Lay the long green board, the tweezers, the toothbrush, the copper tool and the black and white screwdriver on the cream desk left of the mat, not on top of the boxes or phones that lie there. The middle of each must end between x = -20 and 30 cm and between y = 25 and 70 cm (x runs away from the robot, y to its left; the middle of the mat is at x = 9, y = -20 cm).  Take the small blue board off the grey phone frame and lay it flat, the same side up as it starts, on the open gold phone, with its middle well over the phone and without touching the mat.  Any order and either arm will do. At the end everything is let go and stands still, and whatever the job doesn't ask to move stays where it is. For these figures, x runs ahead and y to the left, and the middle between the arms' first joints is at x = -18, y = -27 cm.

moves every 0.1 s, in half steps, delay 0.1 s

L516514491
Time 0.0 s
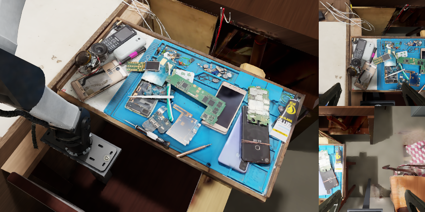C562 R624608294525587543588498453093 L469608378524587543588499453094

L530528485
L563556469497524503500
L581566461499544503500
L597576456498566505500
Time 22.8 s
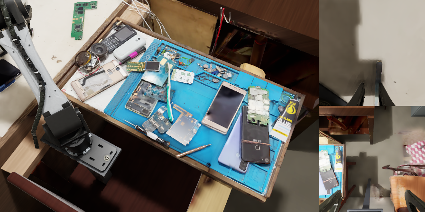C562 R624608294525587543588498453093 L388680407499600502600501508024

L551382478505500502500
L596376459508502503500
L633390440510502502500
L663432428507504501506
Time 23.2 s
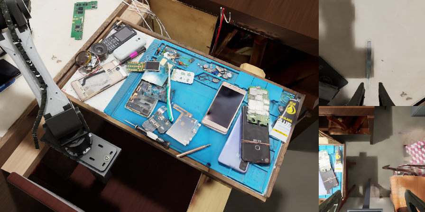C562 R624608294525587543588498453093 L395668402498600503600501509024

L664466431509502501506
L656484437512500502500
L650486444516498502500
L647482447519496503500
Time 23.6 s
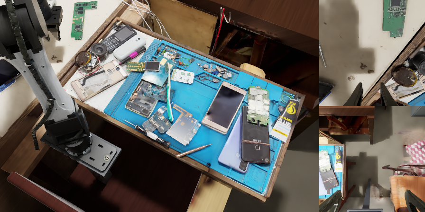C562 R624608294525587543588498453093 L423664387499600502600501504029

L649480447519494503500
L650482444518492501500
L649486440515490500500
L647490437515488500500
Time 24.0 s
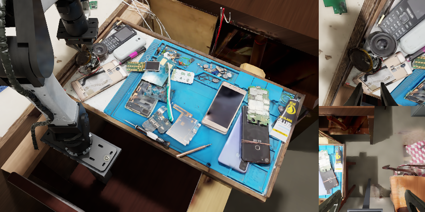C562 R624608294525587543588498453093 L449663376498600508600502500029

L644490436513486501500
L644492436513484499500
L642494436513482499500
L638500436513480499500
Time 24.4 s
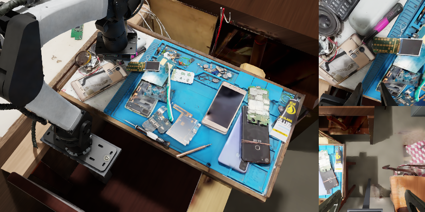C562 R624608294525587543588498453093 L475662364498599512600502496029

L635506440513480499500
L620512455513480499500
L610512468514480496500
L581518485513482494500
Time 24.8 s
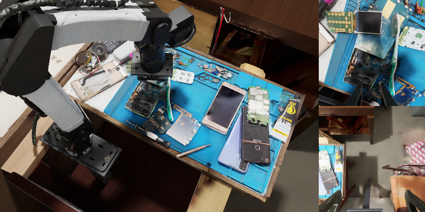C562 R624608294525587543588498453093 L495666351496599514600505497029

L556524493511486495500
L532514504509490496500
L518504507509494496500
L511496506507498497500
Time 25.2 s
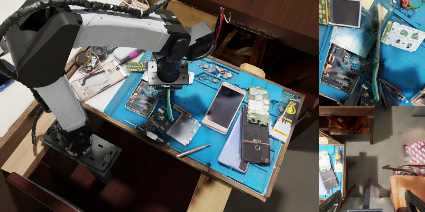C562 R624608294525587543588498453093 L504670349496599516600503503029

L506496504
L503496501
L502496499
L500496500
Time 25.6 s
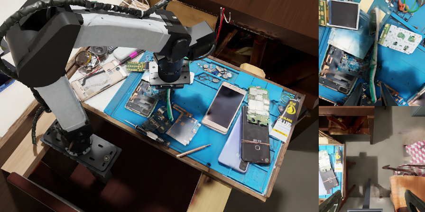C562 R624608294525587543588498453093 L504670350497598518600502504029

hold
hold
hold
hold
